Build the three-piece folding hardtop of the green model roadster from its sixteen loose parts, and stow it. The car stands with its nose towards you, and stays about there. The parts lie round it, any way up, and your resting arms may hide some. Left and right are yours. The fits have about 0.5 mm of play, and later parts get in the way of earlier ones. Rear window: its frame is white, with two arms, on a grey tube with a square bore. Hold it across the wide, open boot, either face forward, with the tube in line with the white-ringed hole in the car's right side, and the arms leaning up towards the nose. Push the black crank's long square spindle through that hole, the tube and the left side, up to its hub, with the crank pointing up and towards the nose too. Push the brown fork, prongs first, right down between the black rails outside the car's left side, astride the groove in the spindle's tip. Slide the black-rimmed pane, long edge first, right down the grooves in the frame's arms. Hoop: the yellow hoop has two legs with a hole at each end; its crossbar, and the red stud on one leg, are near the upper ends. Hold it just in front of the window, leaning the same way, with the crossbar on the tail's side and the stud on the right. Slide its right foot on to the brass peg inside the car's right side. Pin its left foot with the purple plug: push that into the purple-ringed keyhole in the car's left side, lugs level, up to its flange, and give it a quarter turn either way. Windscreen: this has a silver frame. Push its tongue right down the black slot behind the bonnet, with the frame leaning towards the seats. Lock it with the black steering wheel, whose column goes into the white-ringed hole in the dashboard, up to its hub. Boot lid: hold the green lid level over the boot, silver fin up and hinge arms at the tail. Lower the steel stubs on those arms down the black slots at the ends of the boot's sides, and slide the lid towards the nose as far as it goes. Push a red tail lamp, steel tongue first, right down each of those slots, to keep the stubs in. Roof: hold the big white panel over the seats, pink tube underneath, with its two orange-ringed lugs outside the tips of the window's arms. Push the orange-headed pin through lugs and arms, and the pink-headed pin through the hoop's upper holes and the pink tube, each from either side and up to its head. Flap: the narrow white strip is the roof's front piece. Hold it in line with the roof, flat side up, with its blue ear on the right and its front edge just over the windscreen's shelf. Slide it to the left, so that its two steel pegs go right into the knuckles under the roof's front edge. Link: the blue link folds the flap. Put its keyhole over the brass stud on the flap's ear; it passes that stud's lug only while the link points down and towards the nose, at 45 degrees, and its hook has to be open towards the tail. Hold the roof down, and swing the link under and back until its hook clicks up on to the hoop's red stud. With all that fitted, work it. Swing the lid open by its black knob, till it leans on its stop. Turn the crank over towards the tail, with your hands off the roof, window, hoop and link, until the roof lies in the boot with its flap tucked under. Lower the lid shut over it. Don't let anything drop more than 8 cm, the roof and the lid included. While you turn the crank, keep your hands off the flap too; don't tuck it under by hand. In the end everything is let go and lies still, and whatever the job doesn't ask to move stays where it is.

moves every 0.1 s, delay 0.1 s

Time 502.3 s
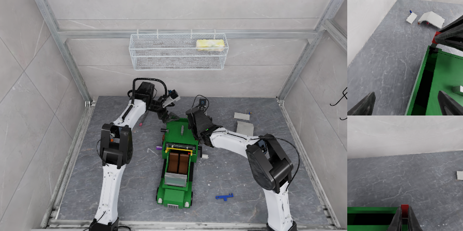C550 R531693412513549586599501485010 L502693422579558521526500403089

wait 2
R500501500
R500503500
R501504500
R501506500
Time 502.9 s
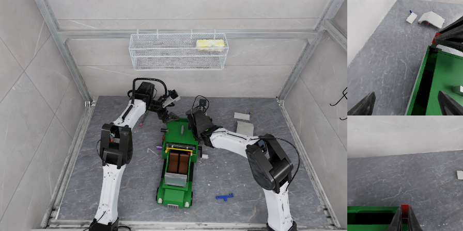C550 R531693412512549586599502485010 L502693422579558521526500403089

R501506500
R501506501
R501503501
hold
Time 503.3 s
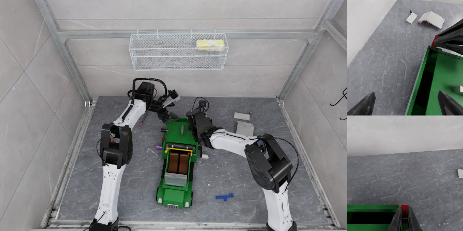C550 R531695412512550586599501485010 L502693422579558521526500403089

hold
hold
R501503500
R501506500499499500491
R501509499498499499491
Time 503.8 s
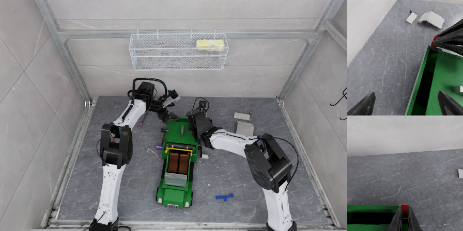C550 R531696412512549586599502485009 L502693422579558521526500403089

R500510499497498499491
R500510499497499499491
R501511498497499499491
R501512497497499498491
